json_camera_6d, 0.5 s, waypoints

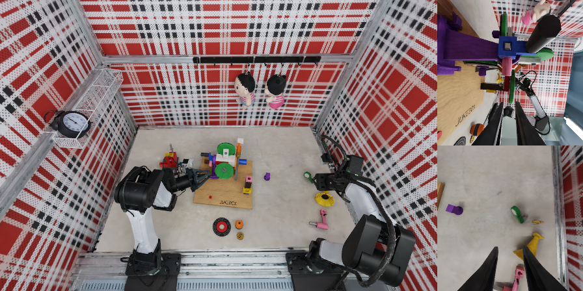R 445 155 851, -3 12 99, 100 -4 4, 41. L -49 128 862, 93 -28 25, -1 -68 -74, 21. Camera 880, 0 -64 -77
{"right": {"position": [0.445, 0.155, 0.851], "rotation": [-0.041, -0.992, 0.115, 0.999, -0.037, 0.039], "gripper": 0.041}, "left": {"position": [-0.049, 0.128, 0.862], "rotation": [-0.373, -0.682, 0.628, -0.008, -0.675, -0.738], "gripper": 0.021}}

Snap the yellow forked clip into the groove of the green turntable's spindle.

{"right": {"position": [0.494, 0.161, 0.891], "rotation": [0.010, -0.989, 0.147, 1.000, 0.009, -0.001], "gripper": 0.042}, "left": {"position": [-0.049, 0.128, 0.862], "rotation": [-0.373, -0.682, 0.628, -0.008, -0.675, -0.738], "gripper": 0.020}}
